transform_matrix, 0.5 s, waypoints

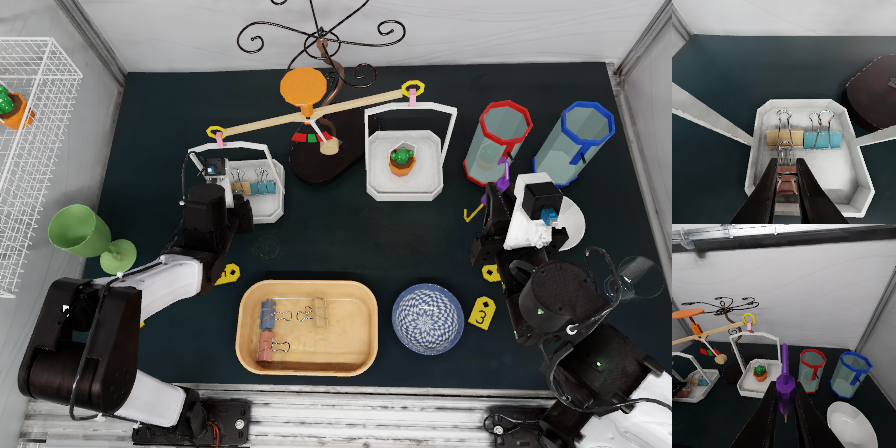R 288 -173 320, 99 11 -9, 11 -99 -1, 14. L 414 267 57, 80 3 -59, 3 -100 -1, 17. Camera 9 0 876, 39 7 -92, 2 -100 -7
right matrix: 0.089 0.110 0.990 0.288 0.001 -0.994 0.110 -0.173 0.996 -0.009 -0.089 0.320; gripper: 0.014
left matrix: 0.594 0.031 0.804 0.414 0.014 -1.000 0.028 0.267 0.804 -0.005 -0.594 0.057; gripper: 0.017

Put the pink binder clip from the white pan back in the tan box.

right matrix: 0.094 0.122 0.988 0.288 0.010 -0.993 0.122 -0.172 0.996 -0.001 -0.094 0.320; gripper: 0.000
left matrix: 0.589 0.033 0.807 0.412 0.022 -0.999 0.025 0.269 0.808 0.003 -0.589 0.077; gripper: 0.010
